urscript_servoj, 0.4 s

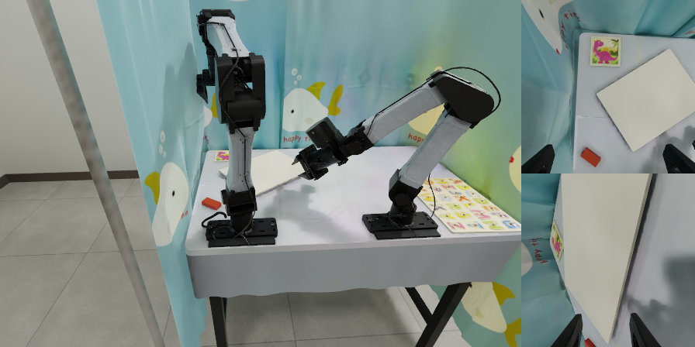R joints 63 73 29 2 21 101, 203 37 83, 63 45 -63, -44 -46 -77, 43. L joints 14 76 98 -83 6 10, 276 280 305, 48 1 -87, 3 -100 0, 95. Camera -586 212 533, 86 -5 -51, -6 -100 0
servoj([1.1053, 1.2663, 0.4975, 0.0295, 0.3746, 1.7665]) # right
rq_move(140) # right
servoj([0.2430, 1.3298, 1.7027, -1.4469, 0.1055, 0.1806]) # left
rq_move(0) # left

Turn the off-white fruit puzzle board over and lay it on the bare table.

servoj([1.1642, 1.4598, 0.4323, 0.4051, 0.4818, 1.8792]) # right
rq_move(143) # right
